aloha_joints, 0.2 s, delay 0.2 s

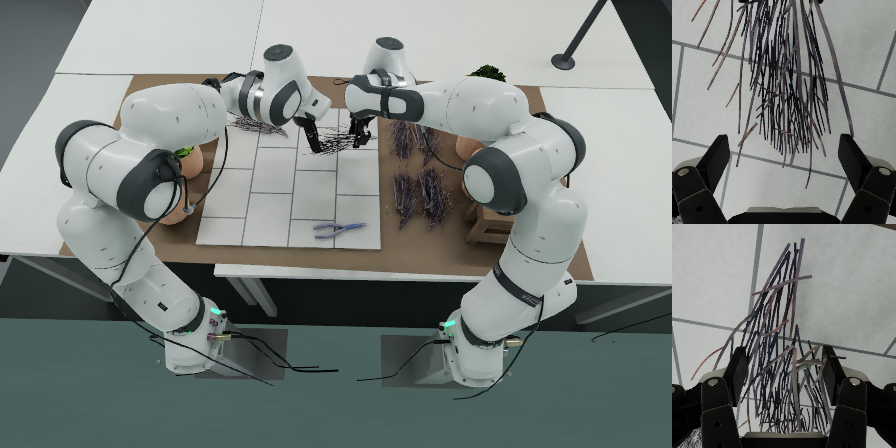R joints 20 18 10 -104 11 126 101, 540 -47 105, -4 20 -98, -97 -22 -1, 58. L joints -42 6 5 -117 -12 134 51, 508 70 126, 6 -20 -98, -97 -25 -1, 87. Camera -239 -29 1036, 45 2 -89, 5 -100 0
[-0.740, 0.110, 0.083, -2.050, -0.201, 2.333, 0.886, 0.99, 0.347, 0.318, 0.178, -1.822, 0.193, 2.202, 1.769, 0.66]

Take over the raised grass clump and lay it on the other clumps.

[-0.668, 0.075, 0.132, -2.009, -0.227, 2.211, 1.113, 1.00, 0.250, 0.228, 0.173, -1.939, 0.220, 2.163, 1.476, 0.20]
